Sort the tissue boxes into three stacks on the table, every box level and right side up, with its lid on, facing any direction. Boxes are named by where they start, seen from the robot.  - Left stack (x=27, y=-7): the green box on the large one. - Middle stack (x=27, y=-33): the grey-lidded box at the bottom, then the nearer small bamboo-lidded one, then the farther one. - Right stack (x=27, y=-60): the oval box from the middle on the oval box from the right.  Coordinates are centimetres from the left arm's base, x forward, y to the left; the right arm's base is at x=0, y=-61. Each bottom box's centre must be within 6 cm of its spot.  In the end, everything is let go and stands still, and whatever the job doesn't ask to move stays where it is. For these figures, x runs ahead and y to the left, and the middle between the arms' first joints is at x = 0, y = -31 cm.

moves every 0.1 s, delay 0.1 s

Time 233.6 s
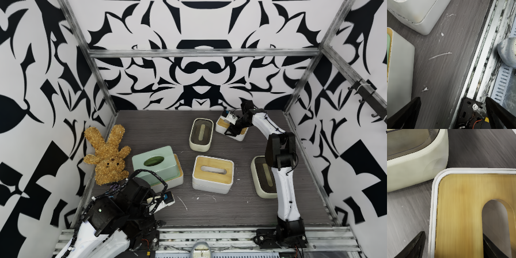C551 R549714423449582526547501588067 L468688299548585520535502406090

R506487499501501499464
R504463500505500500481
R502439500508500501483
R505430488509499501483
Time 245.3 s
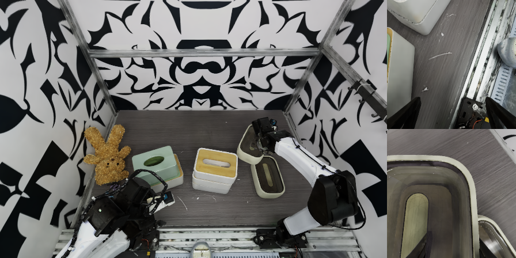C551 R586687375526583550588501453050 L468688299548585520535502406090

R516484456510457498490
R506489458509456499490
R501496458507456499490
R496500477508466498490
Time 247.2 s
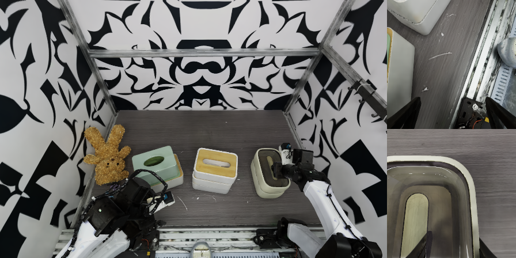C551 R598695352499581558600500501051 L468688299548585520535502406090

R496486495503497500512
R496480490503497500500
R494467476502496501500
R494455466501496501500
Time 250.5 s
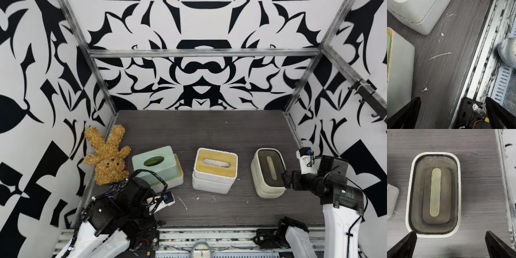C551 R599670331499580560600501500090 L468688299548585520535502406090

done
